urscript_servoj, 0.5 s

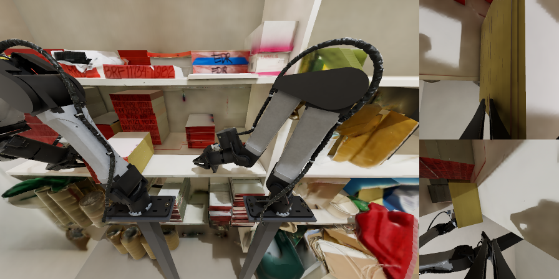R joints 50 85 12 46 -20 80, 170 60 64, 28 86 -43, -12 -41 -90, 10. L joints 82 108 75 -75 33 78, 130 486 87, 50 -33 -80, 5 -91 41, 9. Camera -247 0 413, 87 0 -49, 0 -100 0
servoj([0.8756, 1.4781, 0.2024, 0.8050, -0.3420, 1.3922]) # right
rq_move(227) # right
servoj([1.4300, 1.8840, 1.3014, -1.3022, 0.5775, 1.3534]) # left
rq_move(231) # left

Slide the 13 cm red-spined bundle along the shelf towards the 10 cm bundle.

servoj([0.8756, 1.4781, 0.2024, 0.8050, -0.3405, 1.3922]) # right
servoj([1.4212, 1.7237, 1.1363, -1.4355, 0.4744, 1.3327]) # left
rq_move(227) # left
